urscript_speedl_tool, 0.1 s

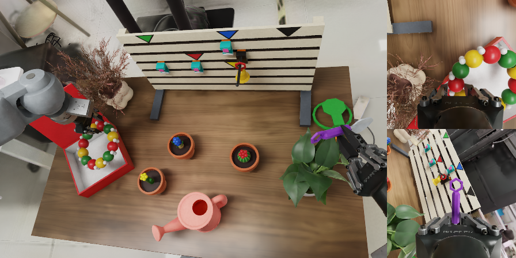R 144 562 208, -31 25 92, 40 -84 37, 16. L -506 745 372, -9 98 17, -20 15 -97, 33. Camera 857, -23 89 39, 97 26 0

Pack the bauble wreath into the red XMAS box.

speedl(in_tool([0.000, 0.000, 0.000, 0.00, 0.00, 0.00]), a=5) # right
rq_move(255) # right
speedl(in_tool([-0.063, 0.079, 0.080, -0.42, -0.41, 0.35]), a=5) # left
rq_move(255) # left
